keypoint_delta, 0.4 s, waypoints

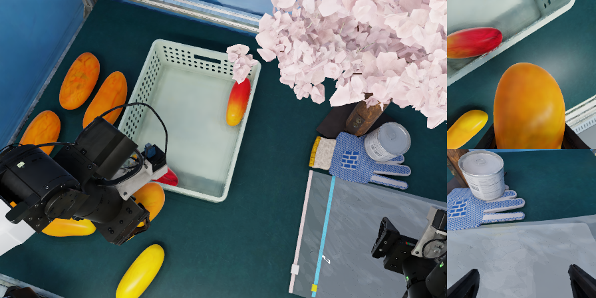R 365 703 102, 24 59 77, 95 1 -31, 92. L -156 609 116, 23 97 1, 71 -16 -69, 52. Camera 762, 0 93 36, 100 0 0

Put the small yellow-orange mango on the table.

R500500500496500501504500499 L453537467476506528538492478
